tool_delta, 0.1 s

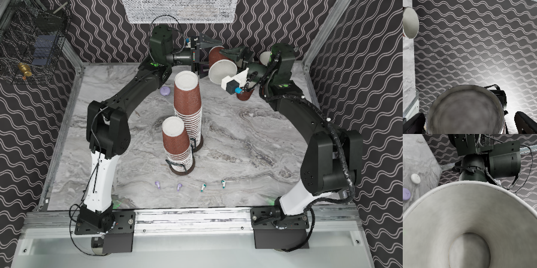R 70 523 501, -89 10 45, 0 -97 23, 76. L 54 529 537, 100 3 5, 1 -98 21, 89. Camera 830, 0 90 43, 100 0 0

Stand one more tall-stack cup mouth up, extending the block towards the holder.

R468505451487486516498 L500498467500500523501
